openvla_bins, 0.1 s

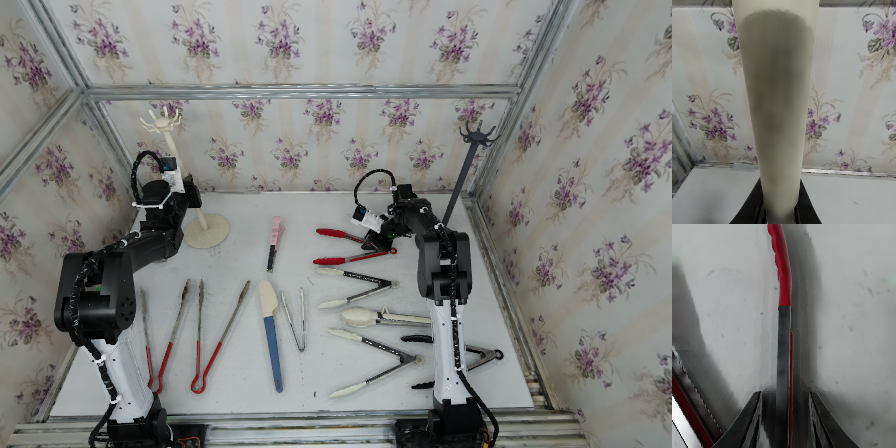R 96 56 1104, -59 37 72, 33 -71 62, 33. L -409 -125 976, -6 -69 72, 100 -4 5, 17. Camera 891, 2 -65 -76

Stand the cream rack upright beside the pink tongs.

130 127 125 128 128 128 92 128 127 126 128 128 128 0
